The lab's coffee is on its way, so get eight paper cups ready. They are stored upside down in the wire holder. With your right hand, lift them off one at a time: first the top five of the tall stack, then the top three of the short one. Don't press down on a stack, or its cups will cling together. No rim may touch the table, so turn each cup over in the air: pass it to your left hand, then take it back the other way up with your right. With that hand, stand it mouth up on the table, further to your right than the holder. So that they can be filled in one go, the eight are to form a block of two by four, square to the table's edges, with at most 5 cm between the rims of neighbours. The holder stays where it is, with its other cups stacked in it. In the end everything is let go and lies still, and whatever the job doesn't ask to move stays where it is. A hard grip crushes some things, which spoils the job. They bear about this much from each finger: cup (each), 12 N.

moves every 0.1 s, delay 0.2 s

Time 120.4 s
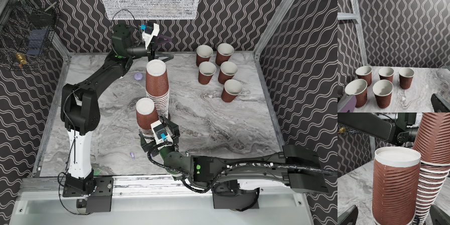C564 R485644308452511587587497548090 L506631381600501506506498400089

R488497517501499503500
R493499514500501502500
R495498508
R495498504
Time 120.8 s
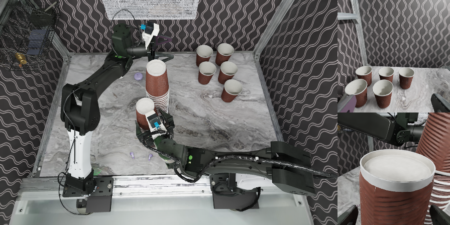C564 R482645315453512587588497548090 L506631381600501506506498400089

R496498502
R496500501
R496500501
R497500501
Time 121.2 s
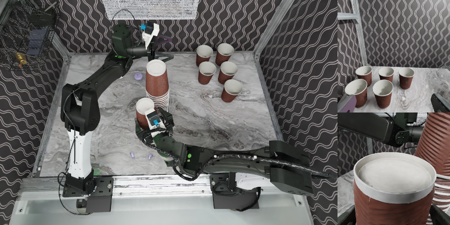C564 R482644316453511588588497547090 L506631381600501506506498400089

R497499501
R498497501
R499496501
R500497501
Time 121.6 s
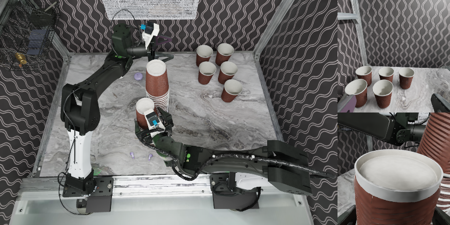C564 R481645316453511588588497548090 L506631381600501506506498400089

hold
hold
hold
hold
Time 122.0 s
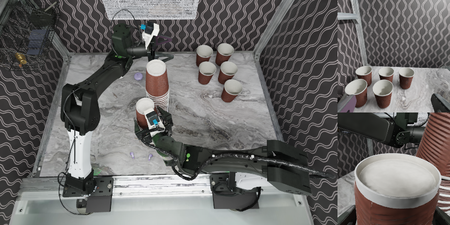C564 R481644316453510588588498547090 L506631381600501506506498400089

R500500500500500500484
R500500500500500500484
R500500500500500500491
hold
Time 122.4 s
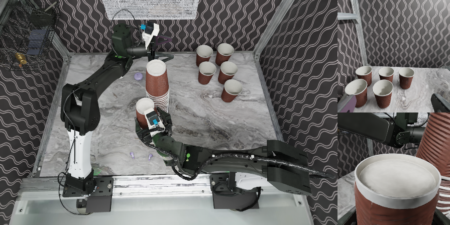C564 R481644316453510588588498548077 L506631381600501506506498400089

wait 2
R501501499499500497500
R502502499499500493500
R503490499498500492500
R504479499498500491500
R505457498499500493500
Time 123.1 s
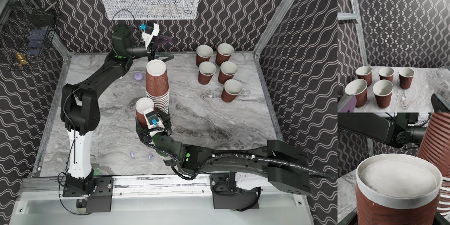C564 R480644316453512587588496548077 L506631381600501506506498400089

R506442498499500495500
R507443498499501496500
R509452498499502495500
R517470491499501492500
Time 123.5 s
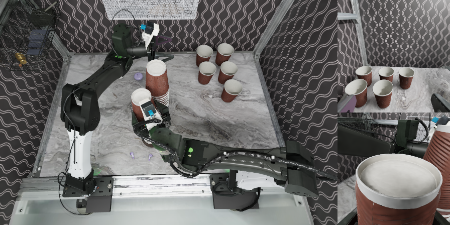C564 R479624317453511588588498548077 L506631381600501506506498400089

R526480485498500491500
R540481480498495492500
R547476476499490495500
R552480489500485499500
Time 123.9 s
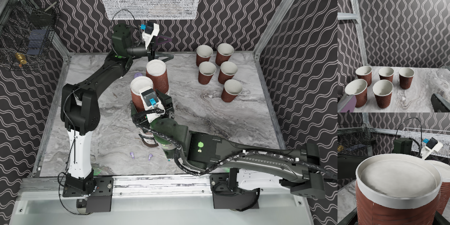C564 R485613315453513587588495548077 L506631381600501506506498400089

R552489503501481501500
R541506519502481499500
R524518521503478496500
R507525520503474494500
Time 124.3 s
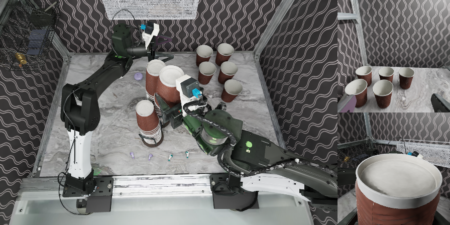C564 R507600318446504584584503554077 L506631381600501506506498400089

R501524520504472496500
R498523522506469497500
R498520524508467498500
R498526532508464497500
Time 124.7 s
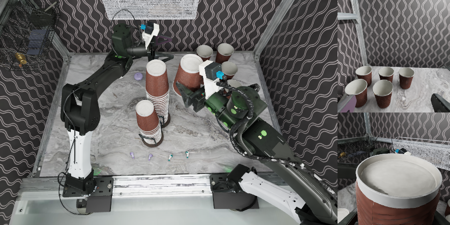C564 R516608331436507577577500564077 L506631381600501506506498400089

R499532538508462496500
R499541546506461497500
R499543550505461498500
R496536552506465500500
